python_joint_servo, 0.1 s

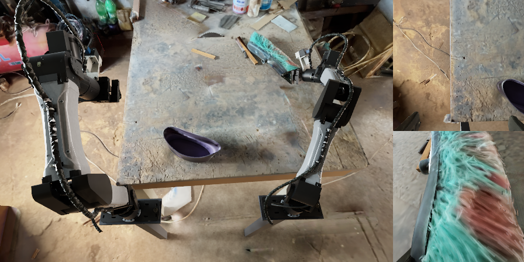R joints -23 152 123 -26 -46 -29, 607 -408 22, 65 50 -57, 46 -86 -22, 77. L joints 12 78 98 -84 6 10, 277 319 299, 44 -2 -90, 0 -100 2, 93. Camera -160 45 839, 50 0 -87, -3 -100 -1
right.servo_j([-0.403, 2.654, 2.155, -0.451, -0.803, -0.515])
right.gripper.move(0.077)
left.servo_j([0.207, 1.355, 1.704, -1.468, 0.107, 0.178])
left.gripper.move(0.093)

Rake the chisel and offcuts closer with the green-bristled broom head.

right.servo_j([-0.301, 2.647, 2.128, -0.415, -0.819, -0.505])
right.gripper.move(0.073)
